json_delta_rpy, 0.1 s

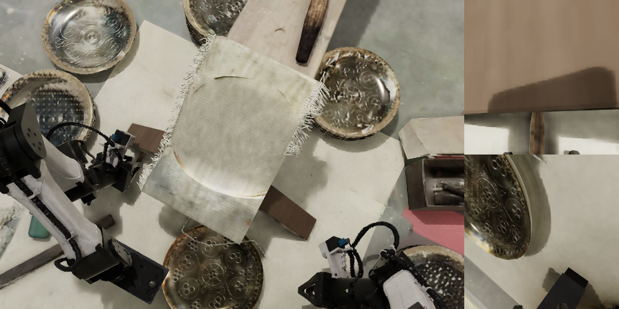R 140 -193 135, -34 51 -79, 17 -79 -58, 22. L 215 331 24, 61 -19 -77, -5 -98 21, 34. Camera 155 2 1039, 20 10 -98, 47 -88 0

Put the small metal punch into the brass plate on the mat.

{"right": {"grip": 0.24}, "left": {"position": {"x": 0.1, "y": -0.5, "z": -2.1}, "grip": 0.37}}
